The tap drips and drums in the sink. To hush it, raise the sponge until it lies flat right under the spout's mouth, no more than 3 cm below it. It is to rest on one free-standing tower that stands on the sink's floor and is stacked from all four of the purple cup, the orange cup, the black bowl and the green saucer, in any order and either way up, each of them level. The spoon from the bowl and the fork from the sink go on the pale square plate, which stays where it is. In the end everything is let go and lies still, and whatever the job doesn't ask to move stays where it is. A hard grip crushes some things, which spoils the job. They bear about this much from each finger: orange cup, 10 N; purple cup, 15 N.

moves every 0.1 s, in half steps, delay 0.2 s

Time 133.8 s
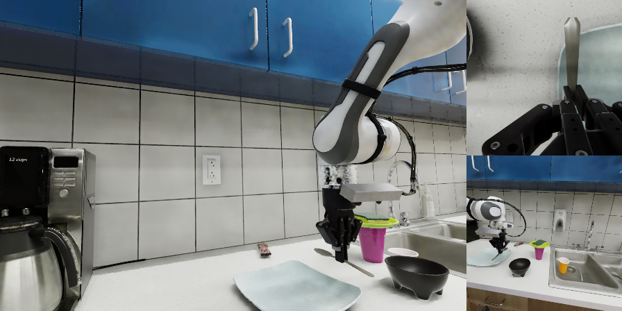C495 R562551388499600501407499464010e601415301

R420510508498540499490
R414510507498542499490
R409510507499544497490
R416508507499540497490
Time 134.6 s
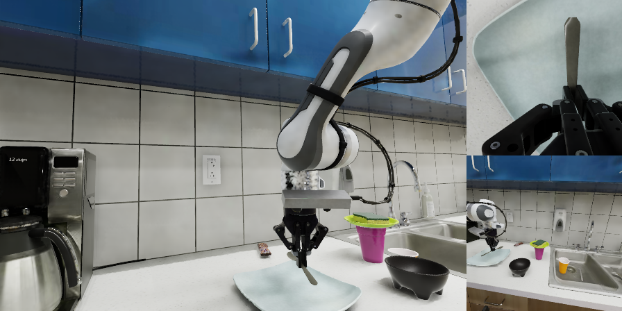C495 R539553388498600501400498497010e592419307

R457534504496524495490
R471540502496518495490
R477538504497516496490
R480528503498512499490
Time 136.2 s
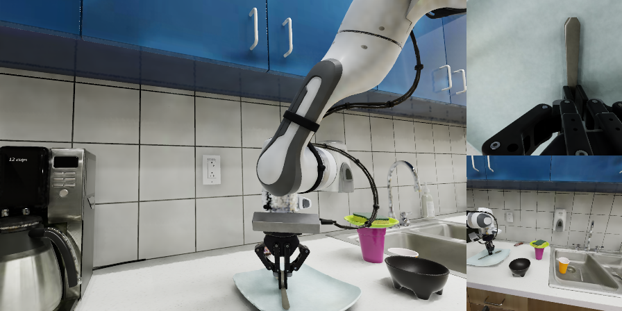C495 R529565389499600500401499514010e582425315

R496502498
hold
R505502498
R505500498
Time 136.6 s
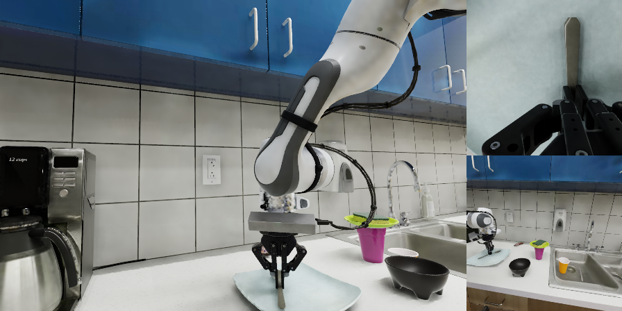C495 R527565389499600500401499516010e582425316

R504500500
hold
hold
hold
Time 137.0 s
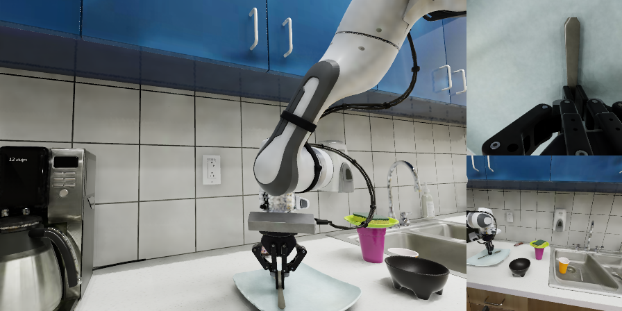C495 R527565389499600500401500517010e582425316

hold
R503500499503498499522
R503500499503498499522
R503476499503498499522
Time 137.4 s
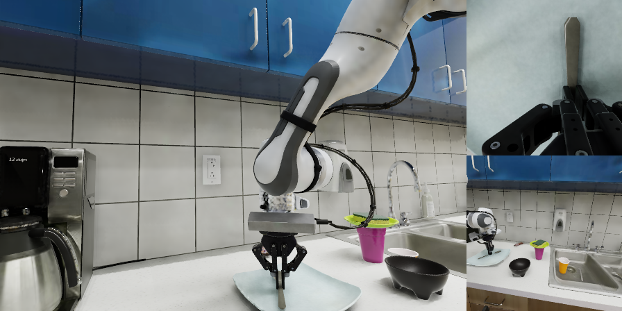C495 R528565389500600499401500517010e582425316

R501452498500500500514
R518420508500500500540
R534394517502498501540
R559402530502494501540
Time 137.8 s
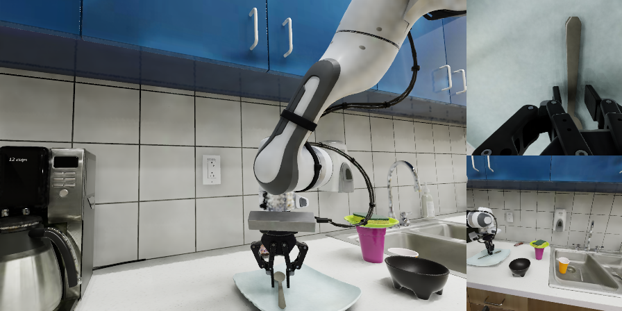C495 R528564389501600499401501516033e583425315

R578420536502490501540
R588442539499488502537
R568466526499490502529
R566472525499488502520
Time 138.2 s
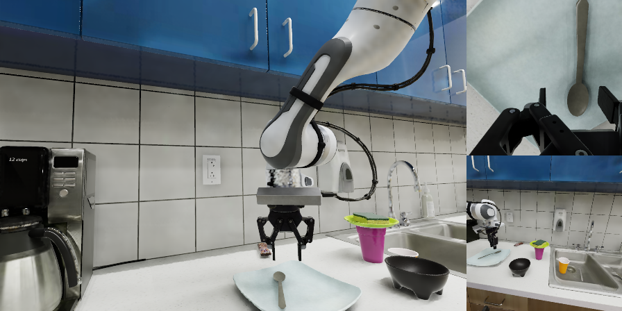C495 R537550396501600500401501515068e589421311

R563472526499488502512
R572468531499486502500
R557470525501488503500
R560466528501488503500
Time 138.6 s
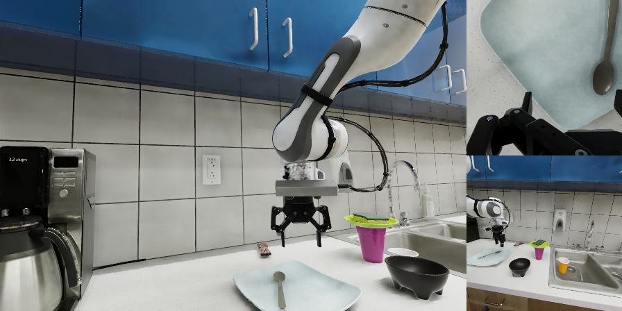C495 R546548400501600500401501512088e592420311

R562464529501486503500
R569460536499486502500
R555466528498488504500
R559466530500488504500
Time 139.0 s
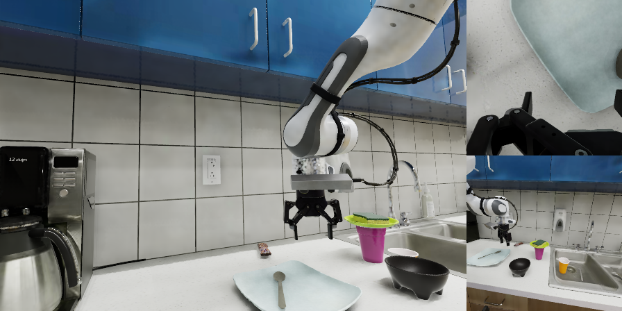C495 R557544406502600500400502508088e595419311

R560466533500486504500
R567464537500486504500
R551468528500488504500
R553468532500488504500
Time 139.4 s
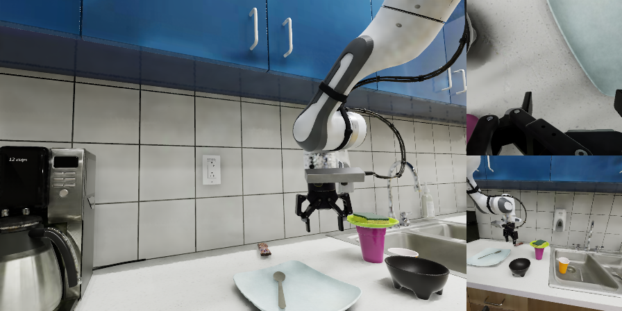C495 R567541412502600500400502504088e598419311

R555466533500488504500
R564464537500486504500
R549470531500490504500
R552470533499488506500
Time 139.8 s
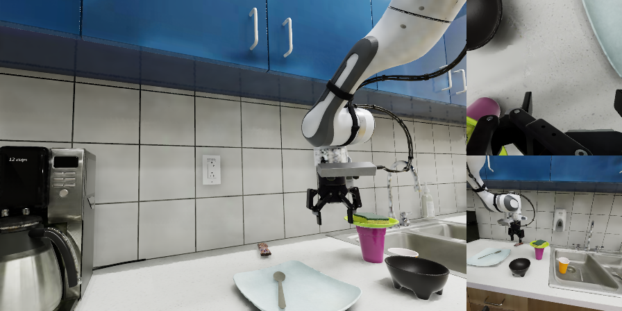C495 R575537416502600501400502500088e600419312

R553470536499488506500
R560468544499486506500
R545476538499490506500
R546478541499488506500
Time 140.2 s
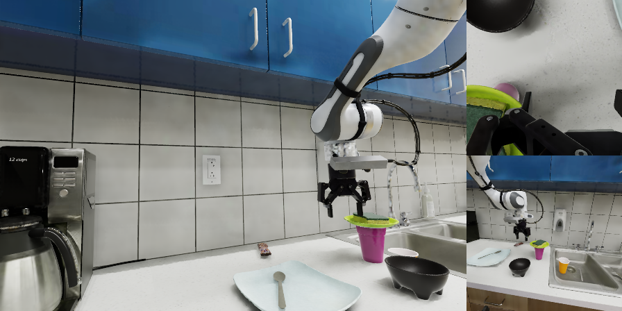C495 R587532422503600501400503496088e602419313

R548480545499488506500
R557476550499486506500
R545480543499488506500
R545480543499488506500
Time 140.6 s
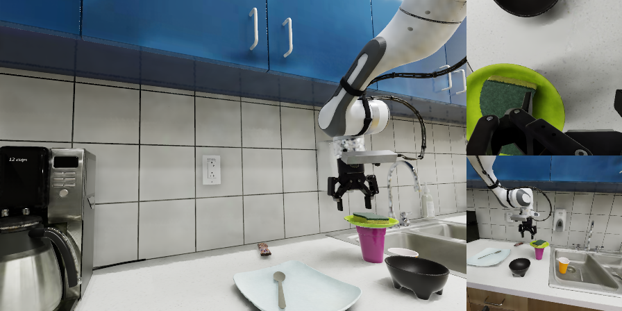C495 R595529426503600500400503493088e603419314

R540480543499488506500
R539480542499490506500
R535482540501490507500
R526486535501490507500
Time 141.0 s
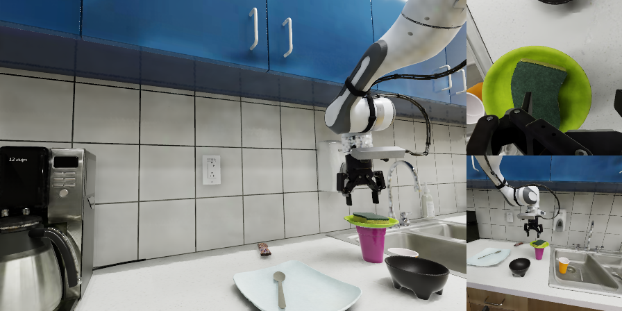C495 R604526431503600500401503490088e604421317

R519488531501490507500
R512490527501492507500
R507490524501492507500
R506492522501492507500
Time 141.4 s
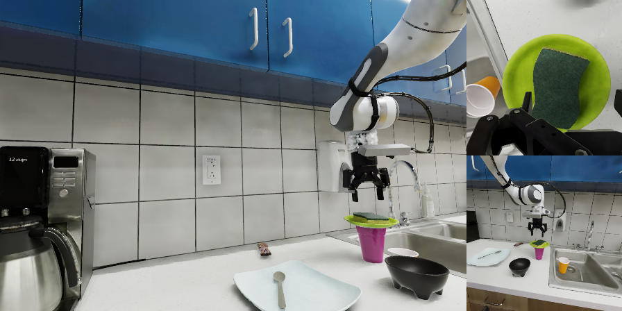C495 R611524435503600500401503487088e605422320

R505492521501492507500
R505492521502494505500
R505492521502494505500
R500494516502494505500
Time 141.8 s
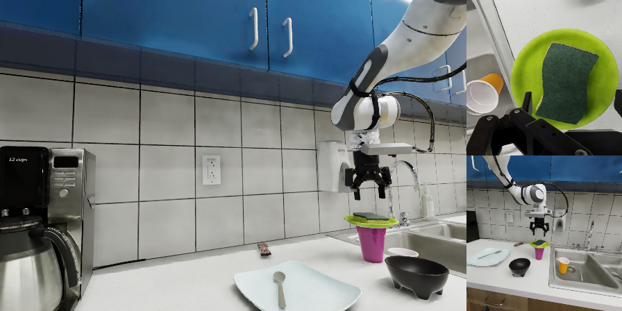C495 R613523437503600500401503486088e606423322

R497494514501494507500
R493496512501494507500
R491496511501494507500
R490498510502494505500
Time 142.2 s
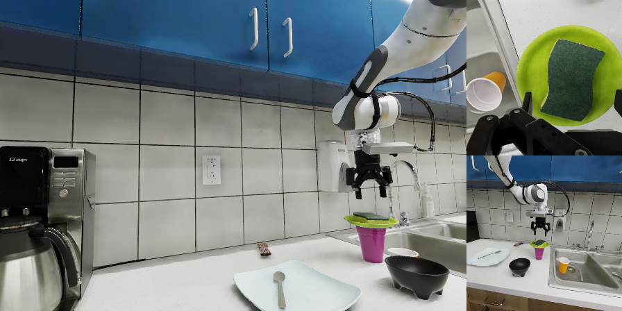C495 R615523438503600499401503486088e606423322

R490498510502494505500
R492498507502496505500
R494498506
R496498503
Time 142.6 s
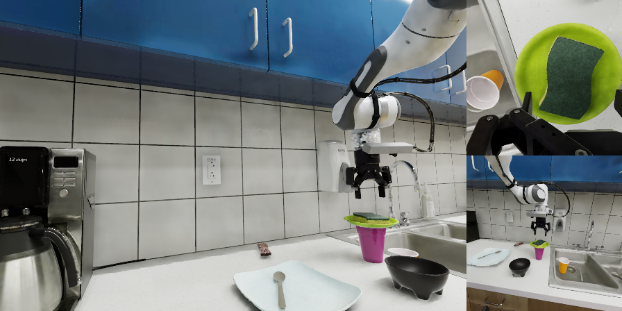C495 R614522438501600500401501484088e606424323

hold
hold
hold
hold
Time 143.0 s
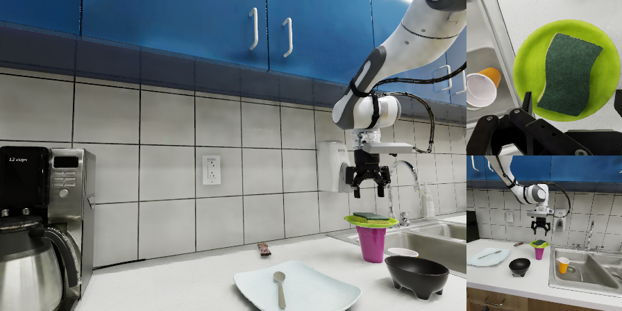C495 R614522439500600500401500483088e606424323

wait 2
R499520497500496500500
R497538496500490500500
R497552496500490500500
R497558496500492500500
R496554498503494499500
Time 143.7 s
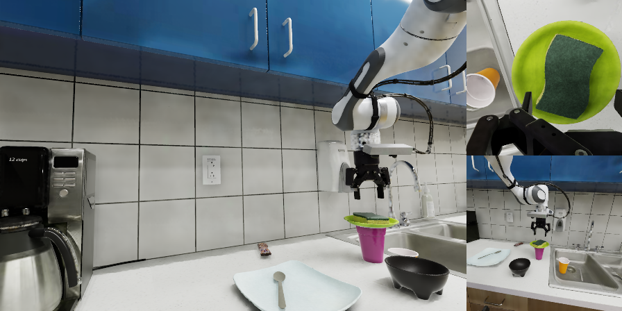C495 R614525439500600499402500480088e605425324

R496544500504496500500
R496534500506496501500
R496526500506498501500
R495522497
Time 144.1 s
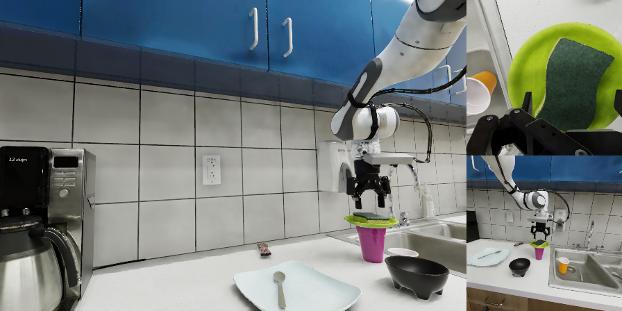C495 R614532439501600498402500478088e605426327

R495522497
R494524499
R494522499
R494518499
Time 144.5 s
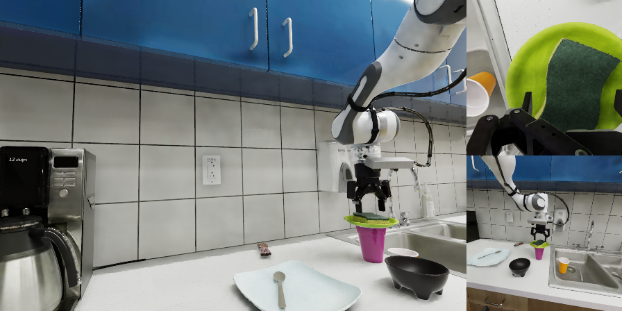C495 R614535439501600498402500478088e605427327

R494512499
R494508499
R494506499
R495504497504498502460
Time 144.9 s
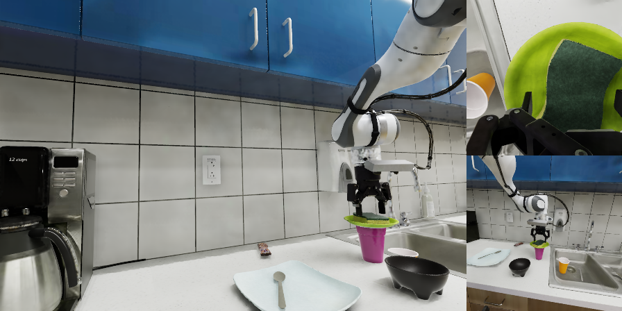C495 R614536439501600499402501478088e604427328

R498500495502498501460
R500496496501500503460
R503494495501500503460
R502494496502500501460
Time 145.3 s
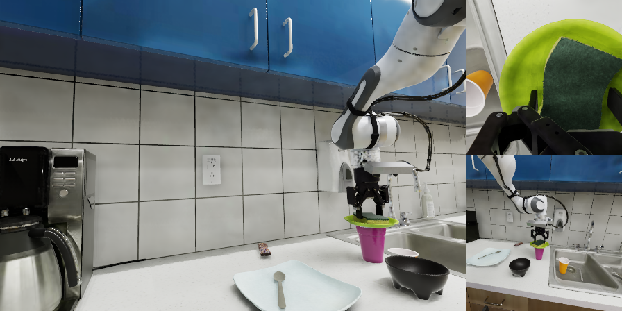C495 R613538439501600500403501478072e604427328

R500494496500500500460
R499498497500500500460
R498500499498500499460
hold
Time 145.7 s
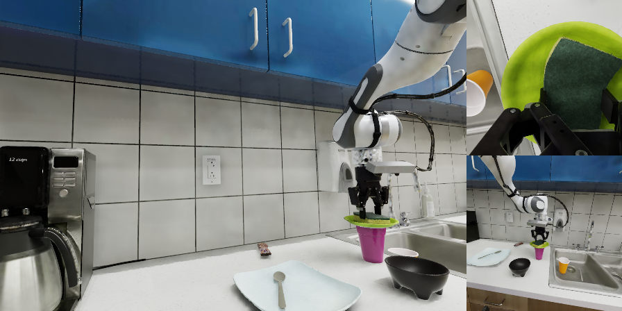C495 R613537438500600500403500478058e605426327

hold
hold
hold
hold
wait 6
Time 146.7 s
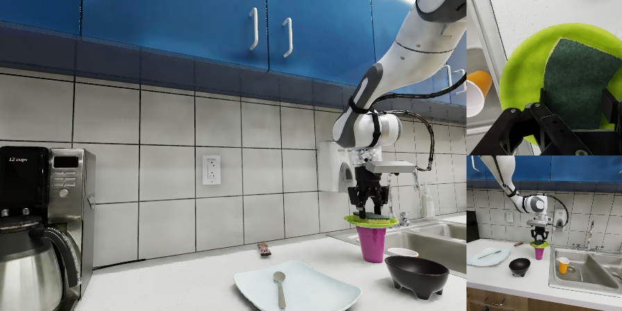C495 R613537438500600500403500478058e605426327

R503500504
R503500504
R503498504
R503498504
R501498503
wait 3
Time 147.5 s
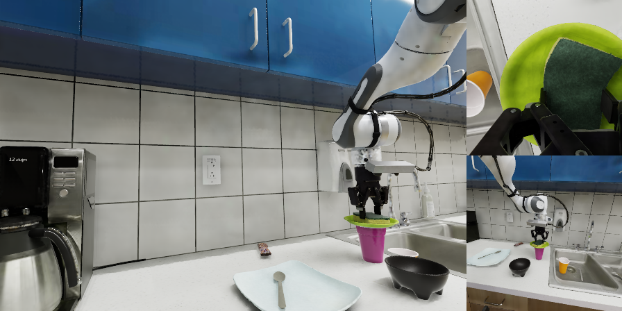C495 R613537438500600500403500477058e605426327

hold
R497480501
R497458501
R469448506502510501490
R444444510502518501490
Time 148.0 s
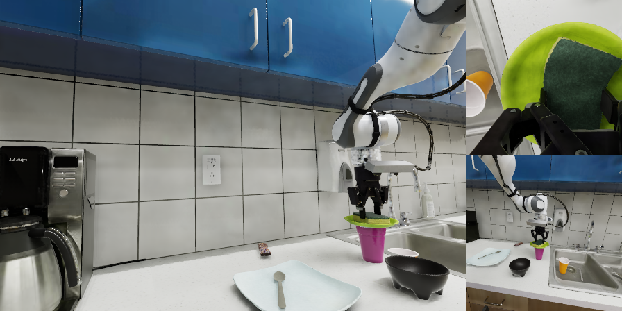C495 R613535439500600499403500478058e605426327

R429448509502522501490
R415460510500524500490
R409472512500526500490
R405478514500528500490
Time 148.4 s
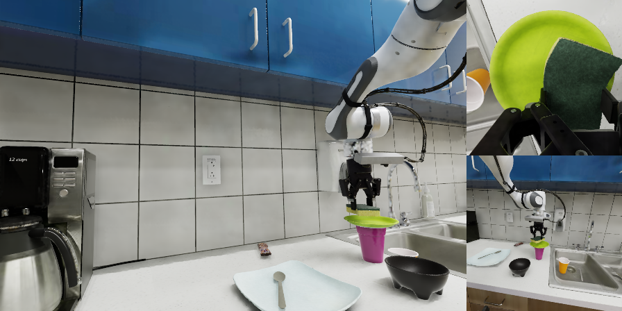C495 R606529441500600500401500486057e603426326

R432488511500520500490
R432498515500522500490
R429506518500524500490
R417508523500528500490
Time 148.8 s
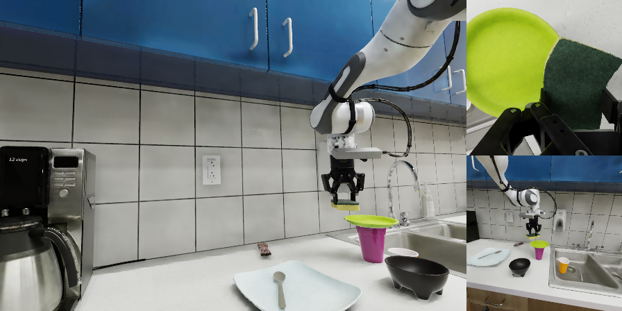C495 R592525443500600500400500500057e599427327

R433508518500520500490
R433524518499524502490
R435540519499528502490
R438548518499530502490
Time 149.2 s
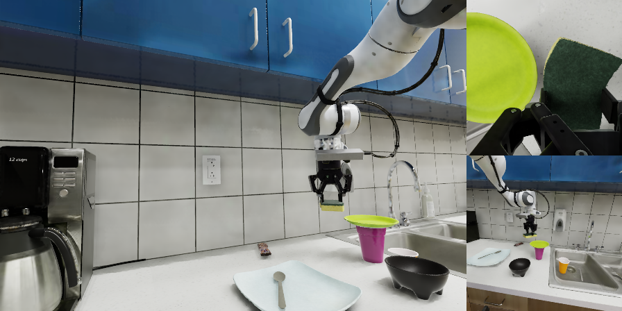C495 R583526445501600500401501511057e596429329

R443566517501532503490
R450580516503532504490
R459590516503532506490
R465598515503532506490
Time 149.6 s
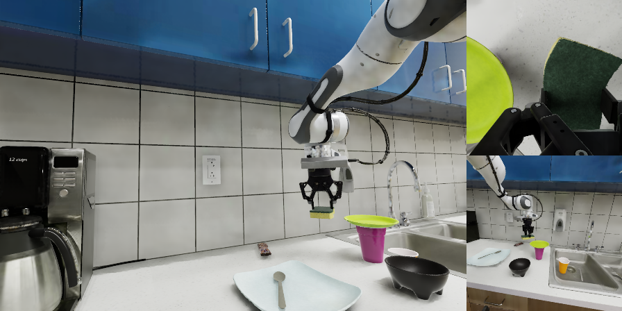C495 R576533446503600499403503525057e592433333

R470600513503532506490
R471596511503530506490
R476568510503522506490
R480558507504514505490
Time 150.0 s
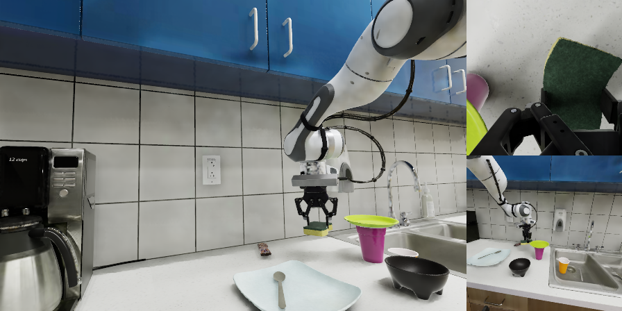C495 R572549447503600498409503542057e589438338

R484548507504510505490
R484544507503508506490
R485542506503506506490
R487538507503506506490
